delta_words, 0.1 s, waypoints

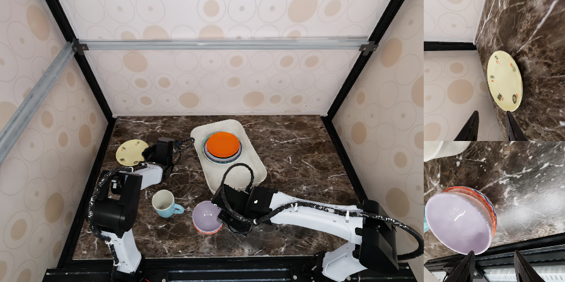R 57 776 270, -26 95 15, 83 30 -48, 44. L -261 793 570, -55 48 69, 38 87 -30, 30. Camera 894, 1 78 62, 100 -1 0

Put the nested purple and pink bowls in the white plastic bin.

R away 1 tipaway 0 open 1 L left 11 down 41 near 9 tipnear 6
